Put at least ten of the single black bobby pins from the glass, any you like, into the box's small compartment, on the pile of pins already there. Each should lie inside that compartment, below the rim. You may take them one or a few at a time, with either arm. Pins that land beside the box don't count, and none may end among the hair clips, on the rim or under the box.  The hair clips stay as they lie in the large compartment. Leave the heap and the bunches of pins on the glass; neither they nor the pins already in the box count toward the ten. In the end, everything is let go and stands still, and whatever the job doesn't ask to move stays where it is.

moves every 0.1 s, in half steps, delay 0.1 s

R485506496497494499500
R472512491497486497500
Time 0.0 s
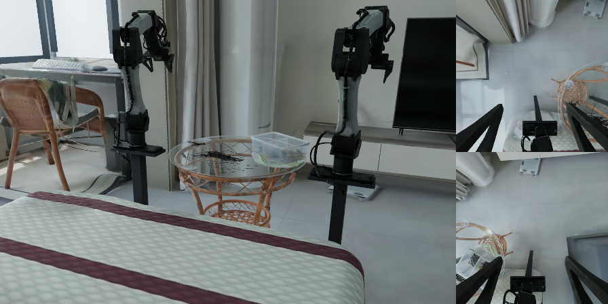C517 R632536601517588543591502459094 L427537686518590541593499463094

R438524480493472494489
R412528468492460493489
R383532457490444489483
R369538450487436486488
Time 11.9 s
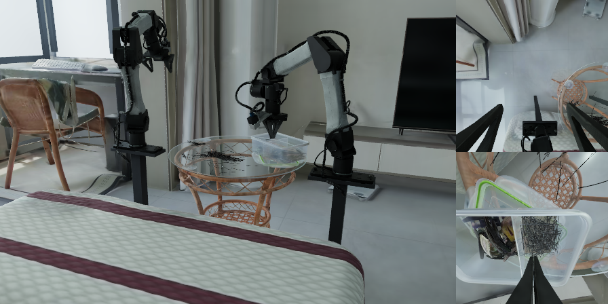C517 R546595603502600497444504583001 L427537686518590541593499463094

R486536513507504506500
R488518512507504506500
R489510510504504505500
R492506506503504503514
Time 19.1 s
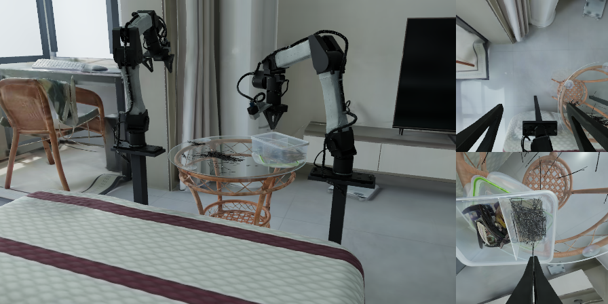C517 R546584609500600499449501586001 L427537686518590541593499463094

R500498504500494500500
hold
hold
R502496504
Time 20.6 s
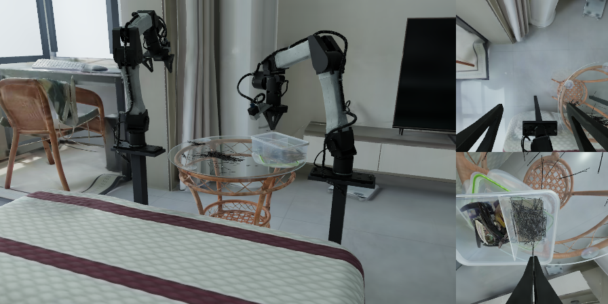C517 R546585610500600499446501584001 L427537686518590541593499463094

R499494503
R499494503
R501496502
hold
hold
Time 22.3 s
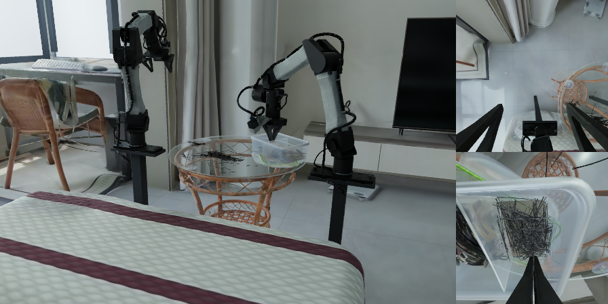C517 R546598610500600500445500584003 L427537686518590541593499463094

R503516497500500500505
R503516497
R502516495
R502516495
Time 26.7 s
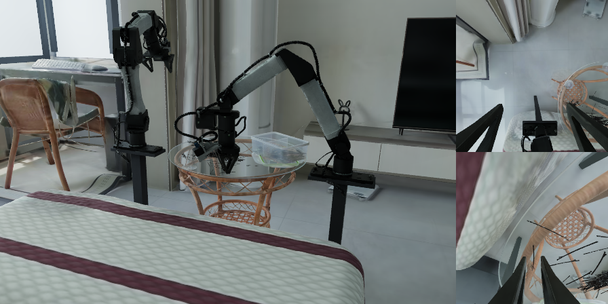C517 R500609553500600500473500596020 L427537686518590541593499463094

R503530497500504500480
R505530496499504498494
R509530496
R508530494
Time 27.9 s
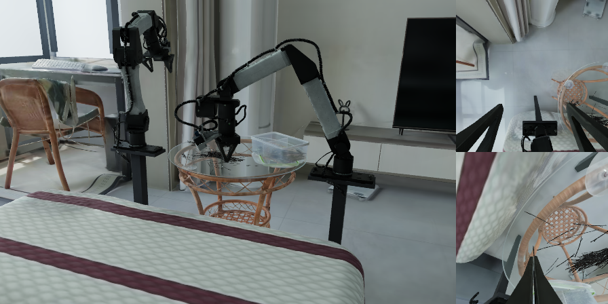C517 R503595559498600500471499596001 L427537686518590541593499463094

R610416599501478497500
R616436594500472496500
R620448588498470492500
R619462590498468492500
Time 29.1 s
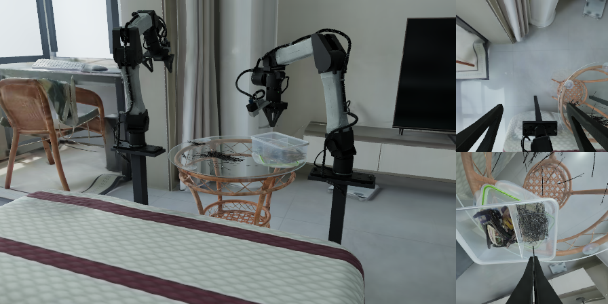C517 R546582606500600499449501586001 L427537686518590541593499463094

R501516502503490501500
R497510503503494503500
R498510501
R500510500
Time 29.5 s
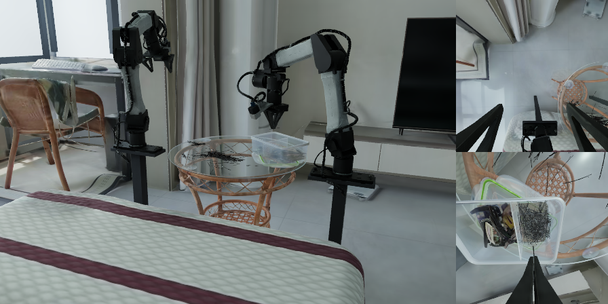C517 R546583606500600499446501584001 L427537686518590541593499463094

R501508497
R501510497
R501510497
R501508497
R501508497
R501510497
R501510497
R501508497
R501508497
R501508497
R501508497
R501508497
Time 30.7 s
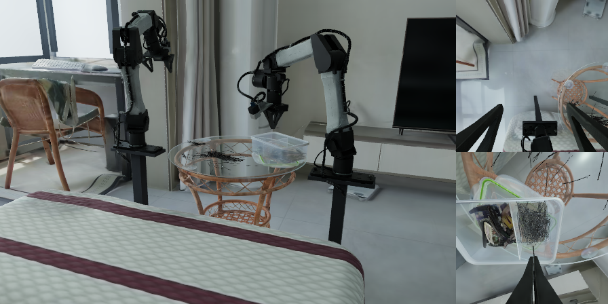C517 R546583607500600499445500584001 L427537686518590541593499463094

R501508497
hold
hold
hold
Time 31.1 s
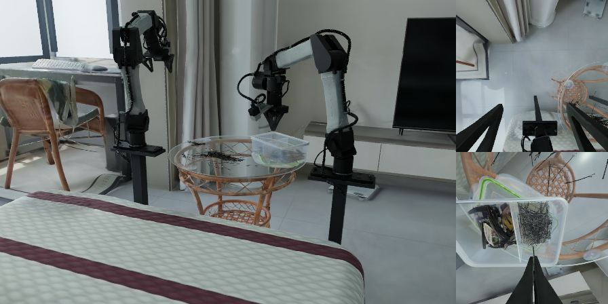C517 R546585606500600499445501584001 L427537686518590541593499463094

hold
R500496500
R500496500
R500496500
R500524500
R499552498
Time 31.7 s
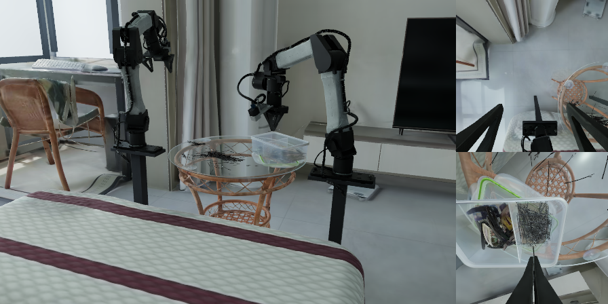C517 R546585606500600499445501584001 L427537686518590541593499463094

R499568498
R494568507
R491554513
R489544514
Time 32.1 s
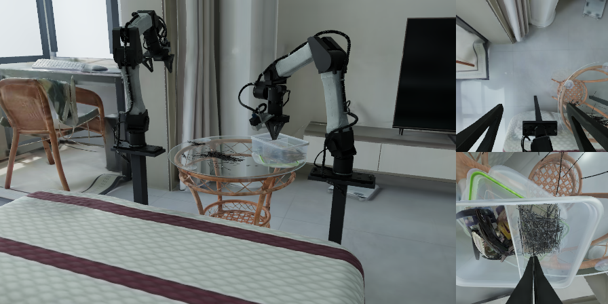C517 R548595605500600499445501584001 L427537686518590541593499463094

R492534510
R493524508
R495518504499500498514
R496514502499500498508
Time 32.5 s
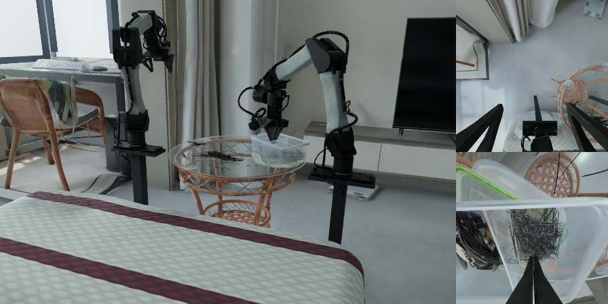C517 R547598606499600501445499584003 L427537686518590541593499463094

R500514500497500497505
R500512500
R501512497
R499512498
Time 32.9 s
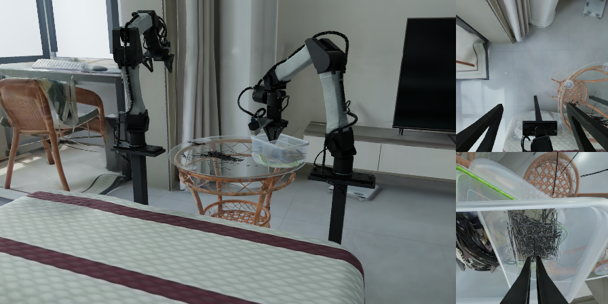C517 R546599606499600501445499584008 L427537686518590541593499463094

R499512498
R499484498
R499458498
R491410500
R485366500497498497500
R442382503497492497508
R408422496492486493508
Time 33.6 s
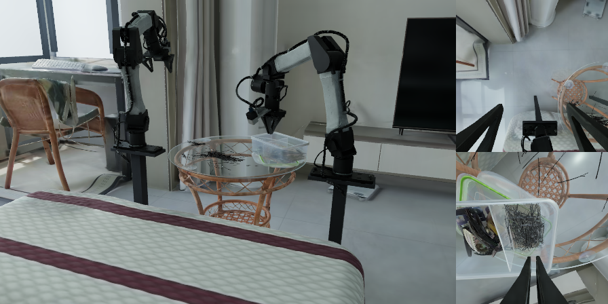C517 R543585611496600504445494583009 L427537686518590541593499463094

R379480490486482489511
R370520492483484483506
R376542498484488485508
R378548504490488487505
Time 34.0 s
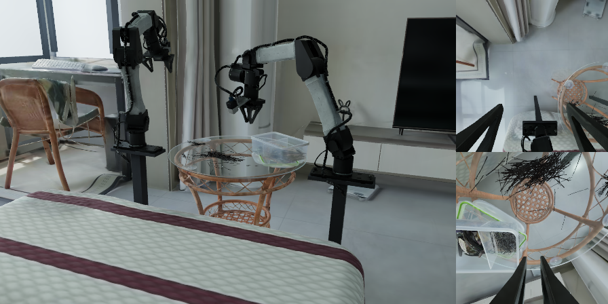C517 R520580614495600504435494576022 L427537686518590541593499463094

R390570500491488491500
R401590495493486490500
R440598484490490489500
R467596480490494487500
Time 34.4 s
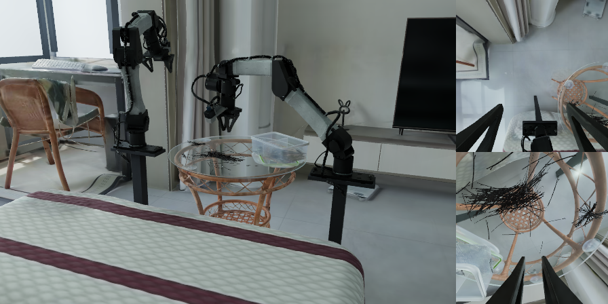C517 R498593617496600503428495569025 L427537686518590541593499463094

R493576481493498490500
R496566491496500495500
R494560492
R486540498
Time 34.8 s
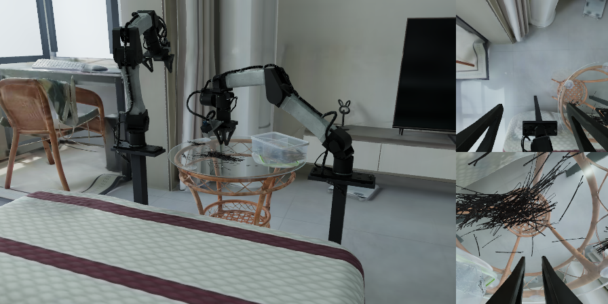C517 R499604615502600498427503569025 L427537686518590541593499463094

R485528500
R487522500
R488518497
R488516497
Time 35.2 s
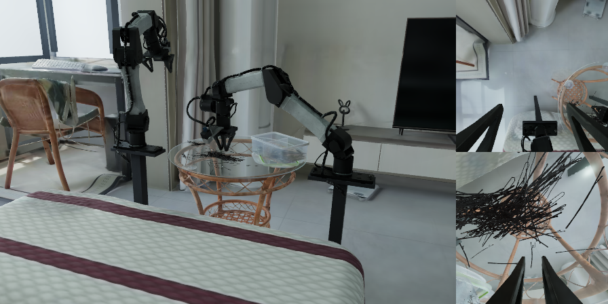C517 R498609615501600499427501569025 L427537686518590541593499463094

R489526496
R491538495
R491538495
R493536494
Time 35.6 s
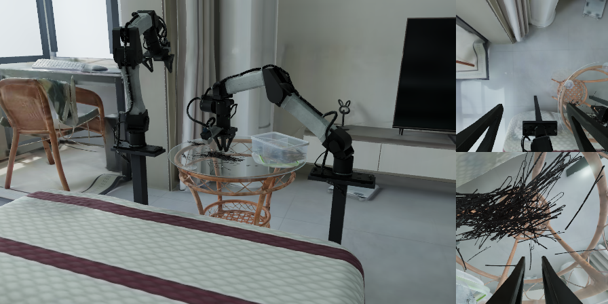C517 R498609615500600500427500569025 L427537686518590541593499463094

R493536494
R493536494
R493536494
R493536494
R493536494
R493536494
R493538494499500498496
R493538494
R494538492498500496476
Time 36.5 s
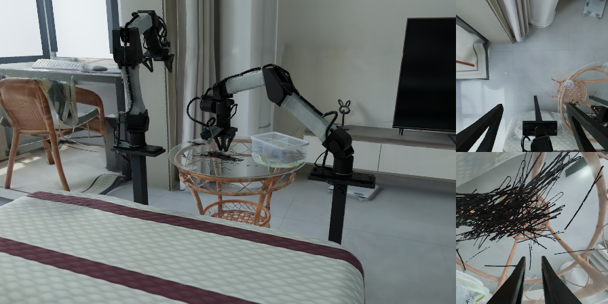C517 R498609616499600500427500569022 L427537686518590541593499463094

R493538494498500496478
R495538494498500496493
R494538492
R496538491
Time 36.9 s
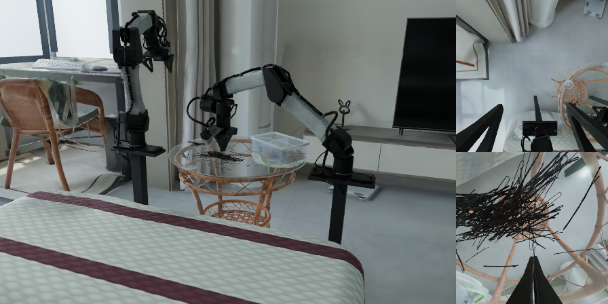C517 R498609616499600500427499569001 L427537686518590541593499463094

R496538491
R496512491
R496484491
R501432493499504498500
R512384488498508496500
R559372475495512494500
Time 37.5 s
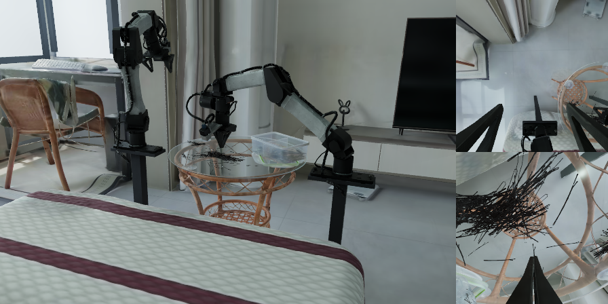C517 R495601617495600503428495569001 L427537686518590541593499463094

R602376464490514489500
R647400452489516485500
R658400464494518492500
R662428469499518498500
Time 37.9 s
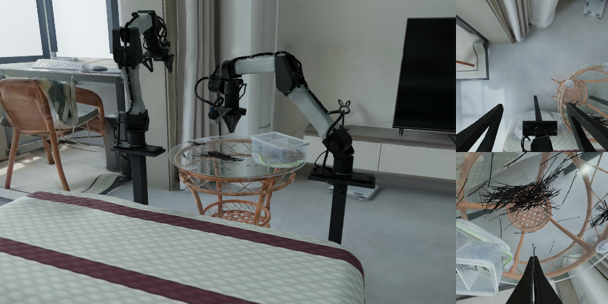C517 R514585612501600498433502574001 L427537686518590541593499463094

R654458475503516501500
R626492481503512503500
R596508493507508506500
R552518502508502507500
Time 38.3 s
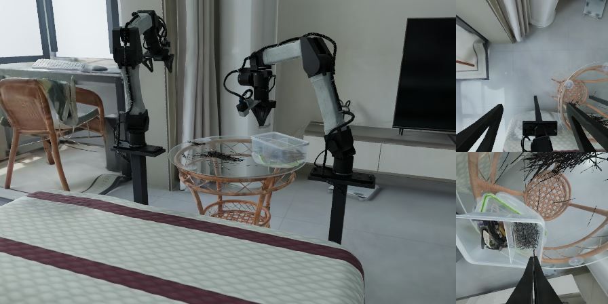C517 R537581607503600496440505580001 L427537686518590541593499463094

R525522506507498506500
R502510510508496507500
R495502509507498506500
R495492509507498506500
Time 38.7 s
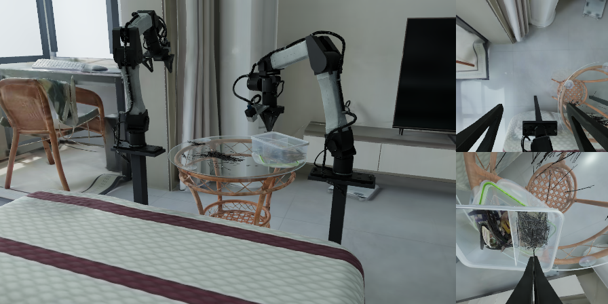C517 R543586606502600497440504580001 L427537686518590541593499463094

R496486506506500504500
R497486503
R499486503
R499486503
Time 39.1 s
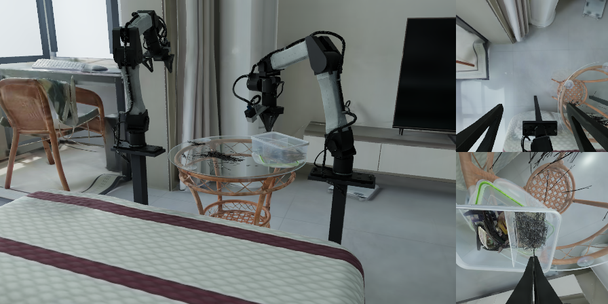C517 R542586607501600498440502580001 L427537686518590541593499463094

R499486503
R499486503
R499486503
R499488503
R499490503
R501494502
R500496500
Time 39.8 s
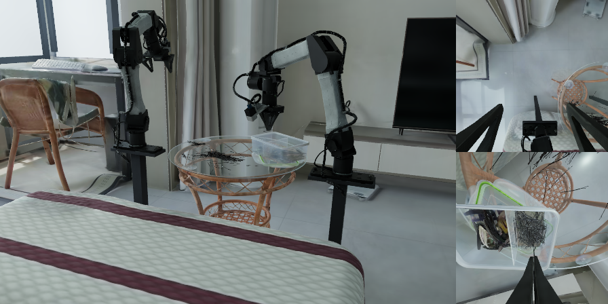C517 R542585607500600499440501580001 L427537686518590541593499463094

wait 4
R490526493
R481554487
R480576485
R477582489
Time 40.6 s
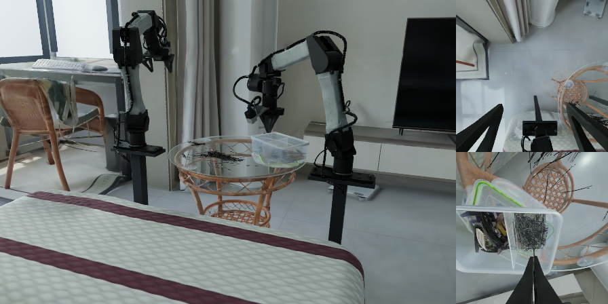C517 R542590605501600499440501580001 L427537686518590541593499463094

R479568498
R484558503
R488548503
R493544499
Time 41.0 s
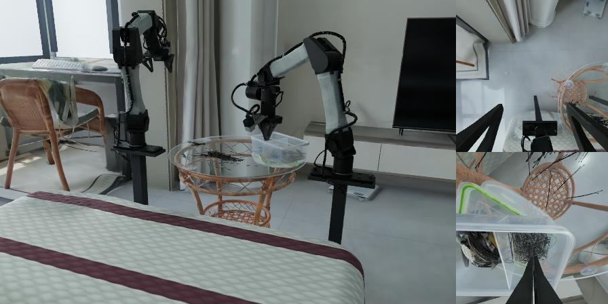C517 R540595606498600502440497580001 L427537686518590541593499463094

R496538495494500496514
R497534493494500496508
R498532492493500494505
R498532492493500494500
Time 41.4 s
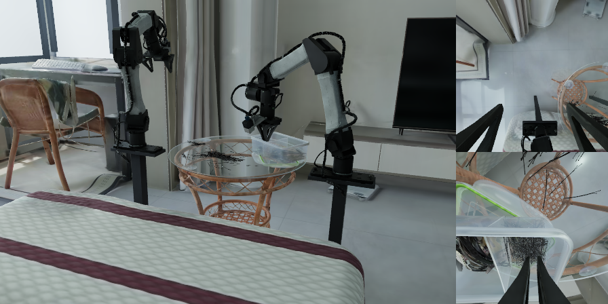C517 R539596606497600503440496580008 L427537686518590541593499463094

R499532489493500494500
R499532489493500494500
R499532489493500494500
R499504489493500494500
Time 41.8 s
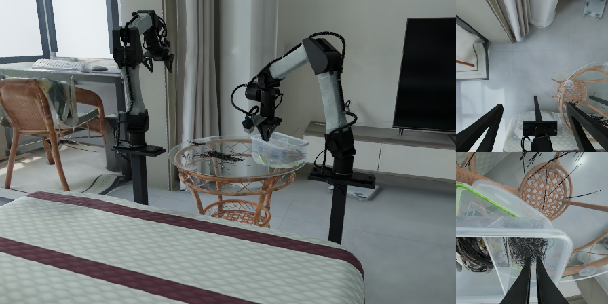C517 R539596606497600503440496580008 L427537686518590541593499463094

R499476489493500494500
R494430492493510494500
R488388492493518494500
R465400492491544495506
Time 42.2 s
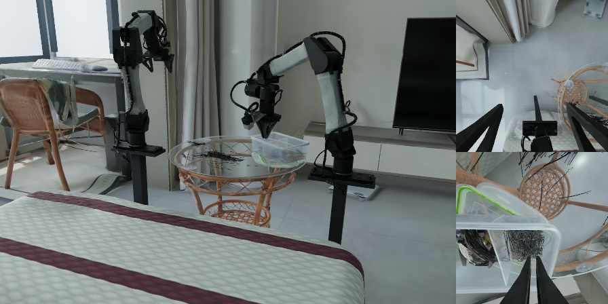C517 R538590608497600504441495581008 L427537686518590541593499463094

R451436485488568492506
R441488481480586490509
R432524485476596487506
R430542493479602488508
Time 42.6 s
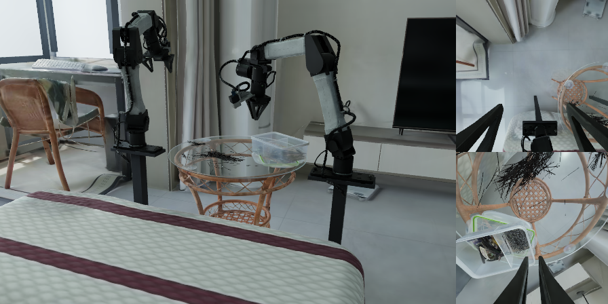C517 R525576610494600506472492596018 L427537686518590541593499463094

R426542497482606491505
R435556497485606492500
R443574496488606492500
R462598489487606491500
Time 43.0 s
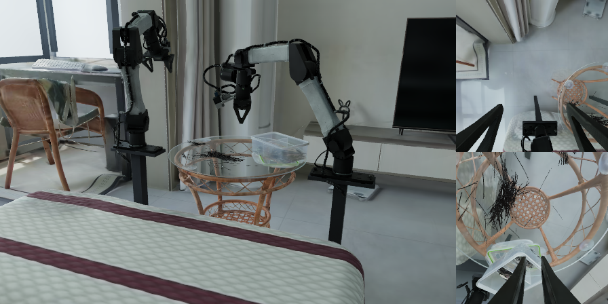C517 R513581611496600504520497598023 L427537686518590541593499463094

R467608491489606494500
R471610496494582496500
R476616496497560497500
R479608497497536497500
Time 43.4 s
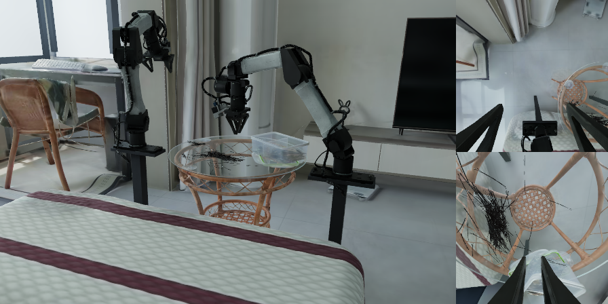C517 R511592610500600502558499581023 L427537686518590541593499463094

R479598498497520499500
R482582499498510501500
R486574498497506499500
R488566497
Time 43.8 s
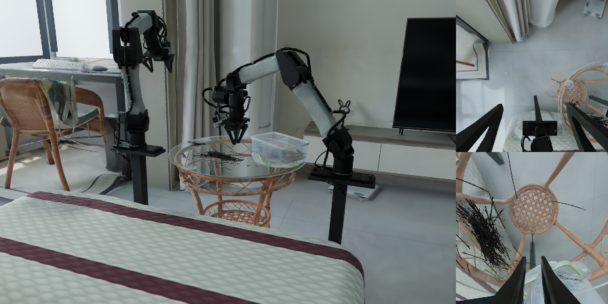C517 R510601610499600502564499577023 L427537686518590541593499463094

R489562496
R492562493496502495500
R495564489494502496500
R497570488494502496500
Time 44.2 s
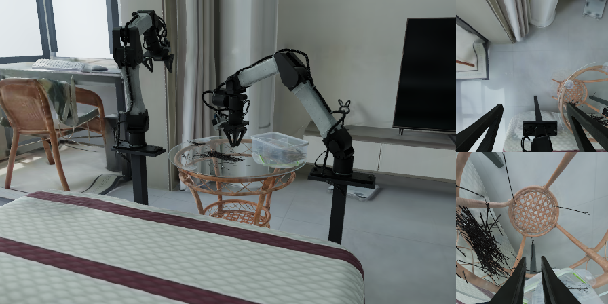C517 R509604611498600503565499576023 L427537686518590541593499463094

R497576488493500494500
R496568491496500495500
R496558491496500495500
R496546491496500495500
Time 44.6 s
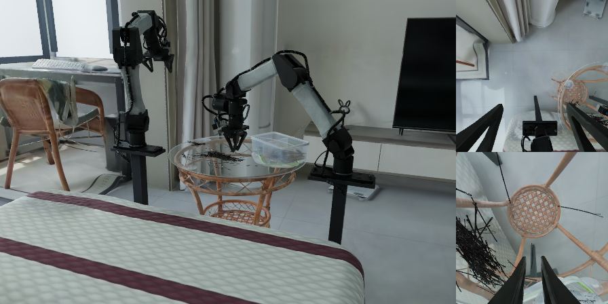C517 R509608611498600503565499576023 L427537686518590541593499463094

R495542489494500496500
R497542488494500496500
R497542488493500494500
R497542488493500494500
R499542487493500494500
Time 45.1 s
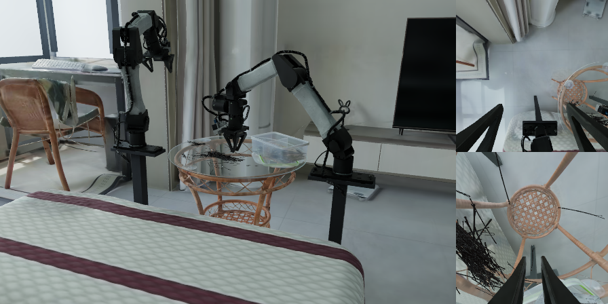C517 R509608611498600503565499576023 L427537686518590541593499463094

R498540490496500495500
R496540491496500495500
R498540490496500495500
R499540487493500494500
R499540487493500494500
R499540487493500494500
R497540488494500496500
R497540488496500495500
R497540488496500495500
R497540488495500494500
R499538487493500494500
R499538487493500494500
R497538488494502496500
R498538490494500496500
R498538490494500496500
R498538490496500495500
R498538490496500495500
R498544490496500495500
R499548489493500494500
R499550487493500494500
R500550487493500494500
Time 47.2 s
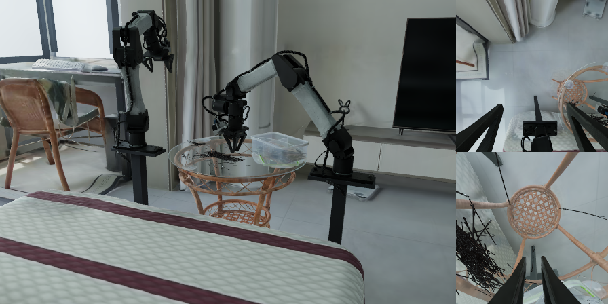C517 R509608611498600503565499576023 L427537686518590541593499463094

R499550487493500494496
R500548487493500494500
R501548488493500494478
R501548488493502494480
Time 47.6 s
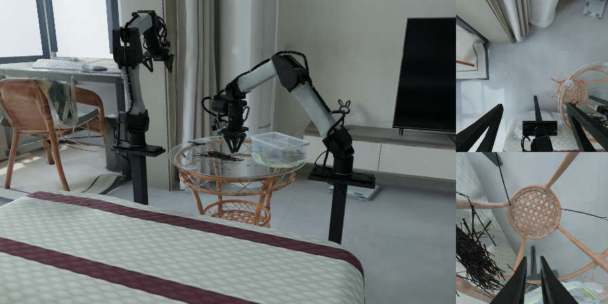C517 R508609611498600503565499576013 L427537686518590541593499463094

R503548488495502494494
R503548488492500493500
R503548488492500493500
R503548488492500493500
R503520488493500494500
R501494488493500494500
R502450490495480494500
R502408490495460494500
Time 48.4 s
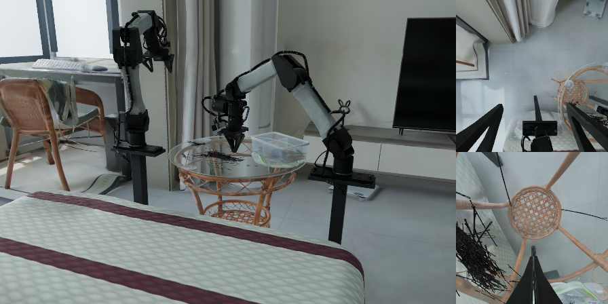C517 R508607611498600503564499577001 L427537686518590541593499463094

R512384488495436494500
R526376479494418492500
R557382471495408489500
R577380471496404491500
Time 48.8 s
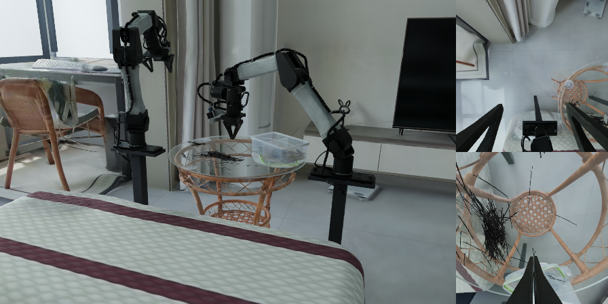C517 R508592611498600502536499593001 L427537686518590541593499463094

R606404471497402493500
R627434474497402495500
R641474472497400493500
R635494477497398495500
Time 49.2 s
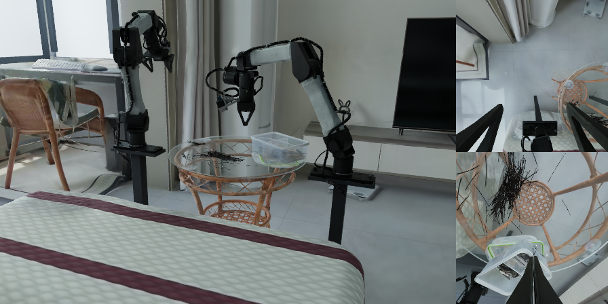C517 R526580607500600500492500600001 L427537686518590541593499463094

R602506488500406500500
R576510498504416505500
R544516504505438506500
R524522504504458505500
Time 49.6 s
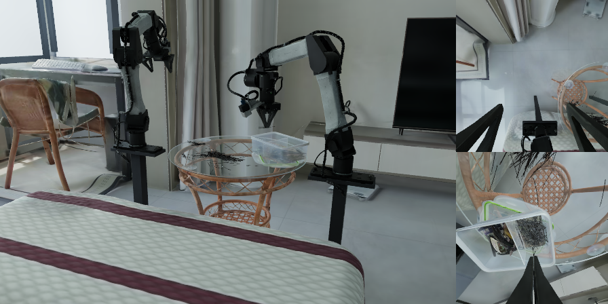C517 R541582605502600497458503591001 L427537686518590541593499463094

R508514507506476504500
R501504506504486505500
R501494506504492505500
R502492504503496503500
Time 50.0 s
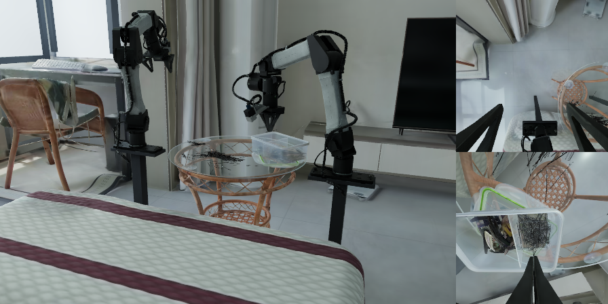C517 R543585605501600498447502585001 L427537686518590541593499463094

R503492503
R503492503
R503492501
R503492501
R503492501
R503492501
R503492501
R503492501
R503494501
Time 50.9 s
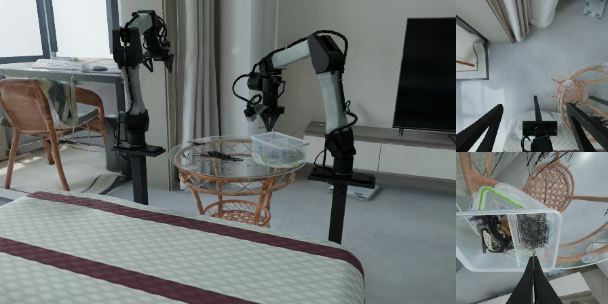C517 R543585605500600499446501584001 L427537686518590541593499463094

R503496501
hold
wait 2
R490530492
R479558483
